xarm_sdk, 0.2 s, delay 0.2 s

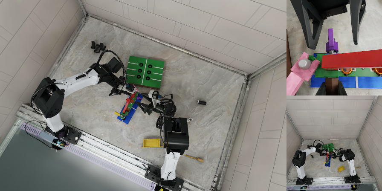R 333 -24 85, 8 100 -3, -93 9 35, 61. L 337 46 89, -5 -71 -70, -100 8 0, 15. Camera 128 -128 1012, 24 10 -97, 40 -92 0
right.set_servo_cartesian([332.8, -23.7, 85.0, 94.7, 69.3, 179.7])
right.set_gripper_position(547)
left.set_servo_cartesian([337.1, 45.8, 89.3, -179.8, -45.2, -94.7])
left.set_gripper_position(134)

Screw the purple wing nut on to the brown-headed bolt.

right.set_servo_cartesian([332.4, -25.0, 84.7, 267.4, 54.0, -6.8])
right.set_gripper_position(552)
left.set_servo_cartesian([338.5, 47.5, 89.3, -179.6, -45.2, -94.5])
left.set_gripper_position(0)
